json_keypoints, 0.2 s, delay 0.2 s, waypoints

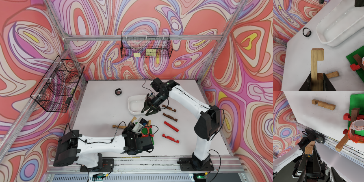R 250 10 225, -33 67 -66, -18 -74 -65, 34. L 194 94 182, 90 8 -42, -22 -75 -62, 16. Camera -121 64 885, 64 0 -77, -1 -100 0
{"right": {"points": [289.7, -70.3, 304.8, 254.5, 29.9, 242.8, 245.0, -9.7, 207.5]}, "left": {"points": [85.9, 84.4, 232.4, 190.5, 80.6, 171.1, 198.3, 107.5, 193.2]}}

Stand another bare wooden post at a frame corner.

{"right": {"points": [282.7, -65.9, 304.7, 244.1, 35.4, 246.6, 233.1, -3.6, 211.0]}, "left": {"points": [81.7, 67.6, 230.3, 191.1, 66.2, 179.9, 195.3, 81.1, 192.6]}}
